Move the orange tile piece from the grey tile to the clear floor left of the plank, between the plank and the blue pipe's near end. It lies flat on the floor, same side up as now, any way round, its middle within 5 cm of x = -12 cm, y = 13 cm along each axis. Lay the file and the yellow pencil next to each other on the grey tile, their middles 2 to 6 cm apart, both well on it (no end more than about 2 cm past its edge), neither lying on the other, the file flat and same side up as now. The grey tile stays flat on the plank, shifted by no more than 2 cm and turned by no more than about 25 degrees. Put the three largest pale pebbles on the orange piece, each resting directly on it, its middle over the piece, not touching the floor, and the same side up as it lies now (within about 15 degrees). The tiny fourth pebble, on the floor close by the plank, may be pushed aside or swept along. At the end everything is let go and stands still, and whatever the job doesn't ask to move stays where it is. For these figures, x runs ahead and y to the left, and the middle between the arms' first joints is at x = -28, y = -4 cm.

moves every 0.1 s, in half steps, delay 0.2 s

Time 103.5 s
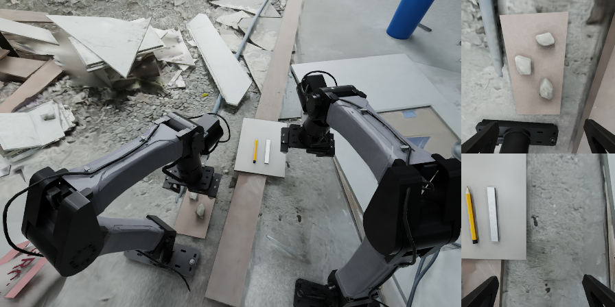C554 R549647358502597524599501486092 L474658330499600499598501479091

R509486504505504496500
R503498503
hold
hold
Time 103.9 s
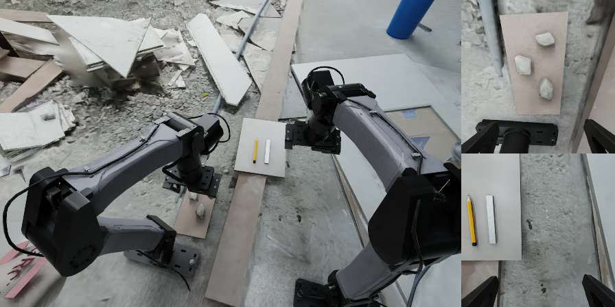C554 R552643358505596529599499485092 L474658330499600499598501479091

hold
hold
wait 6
R498504501
R498504501
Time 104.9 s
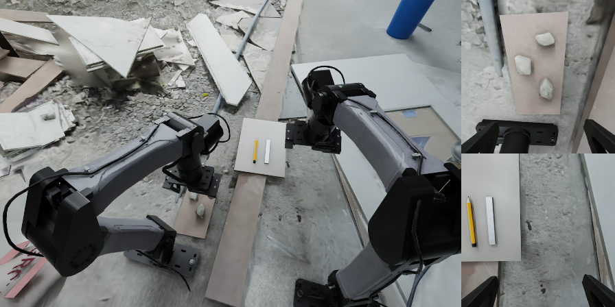C554 R552643358506595529599499484092 L474658330499600499598501479091

hold
hold
hold
hold
